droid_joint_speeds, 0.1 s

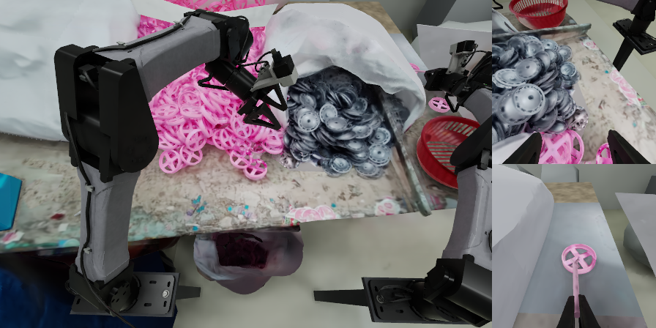R joints -28 171 155 -6 -29 -11, 689 -591 56, 94 4 -33, 3 -100 -2, 5. L joints -25 130 121 -70 56 77, 367 -18 162, -27 -78 -56, -95 32 1, 65. Camera 6 52 522, 53 1 -85, 2 -100 0

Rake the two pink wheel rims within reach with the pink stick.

[-0.25, 0.00, -0.02, -0.12, -0.62, -0.30, 1.00, 0.00, 0.00, 0.00, 0.00, 0.00, 0.00, 0.28]
